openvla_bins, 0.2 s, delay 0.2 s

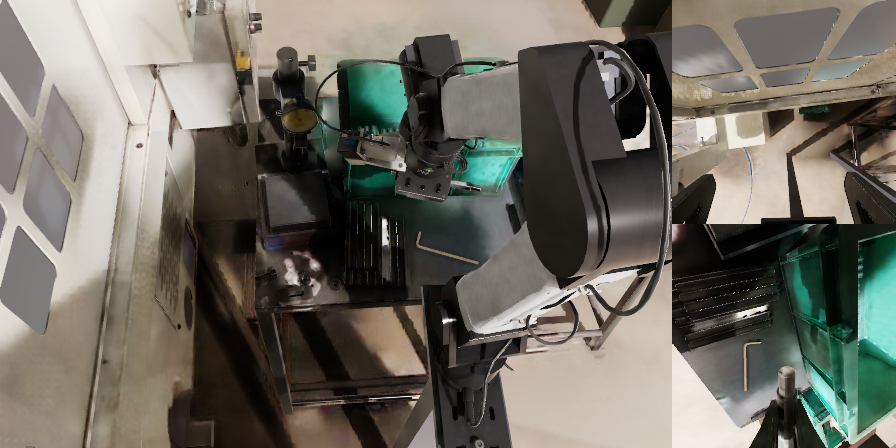R 116 -68 755, 1 18 98, 21 -96 18, 12. L -120 354 131, -50 46 73, 2 -84 54, 92. Camera 776, 1 -54 -84

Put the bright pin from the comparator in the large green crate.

135 109 137 122 129 128 0 128 128 128 128 128 128 255
